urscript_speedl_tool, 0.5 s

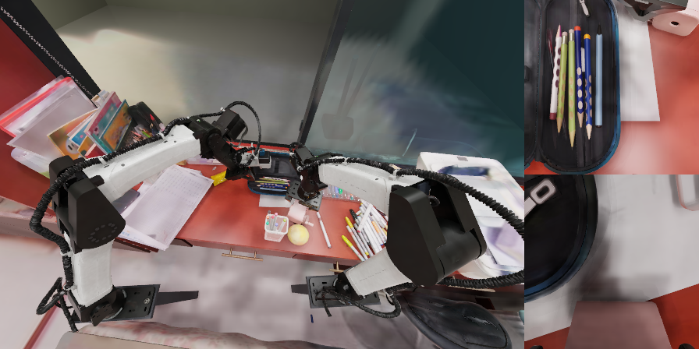R 165 594 265, 1 100 2, 92 0 -40, 71. L -17 496 320, 56 83 -2, -10 5 -99, 16. Camera 637, 3 83 55, 100 -4 0

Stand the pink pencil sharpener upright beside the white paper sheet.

speedl(in_tool([0.001, 0.000, 0.000, 0.00, 0.00, 0.00]), a=5) # right
rq_move(61) # right
speedl(in_tool([0.001, 0.000, 0.000, 0.00, 0.00, 0.00]), a=5) # left
rq_move(212) # left
